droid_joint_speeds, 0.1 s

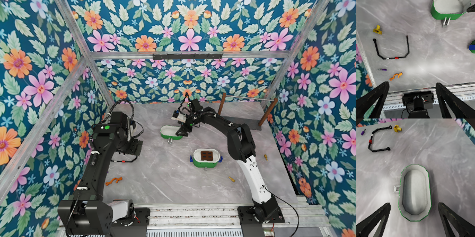R joints 29 141 122 -39 -36 -40, 464 66 75, 7 70 -71, 98 -17 -7, 93. L joints 0 73 73 -75 3 9, 251 294 206, 25 -5 -97, -18 -98 0, 88. Camera -114 71 888, 63 0 -78, -2 -100 -1

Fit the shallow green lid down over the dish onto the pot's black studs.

[0.00, 0.00, 0.00, 0.00, 0.00, 0.00, 0.00, 0.00, 0.00, 0.00, 0.00, 0.00, 0.00, 0.06]
